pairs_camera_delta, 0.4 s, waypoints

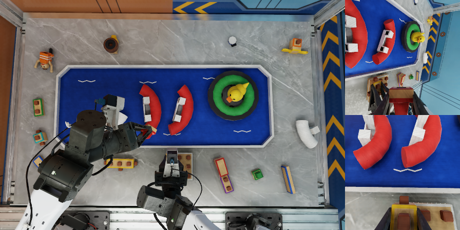R -6 150 795, -3 -63 77, 100 1 4, 31. L -77 43 631, 69 -22 69, 66 -21 -73, 30. Camera 860, 1 -10 -100

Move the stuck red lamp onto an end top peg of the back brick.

R: position x=+4 y=+2 z=+7 rotation rx=+0.0 ry=+2.4 rz=-0.1 grip=-31 | L: position x=+0 y=-1 z=-3 rotation rx=+0.6 ry=+0.2 rz=+0.0 grip=-30
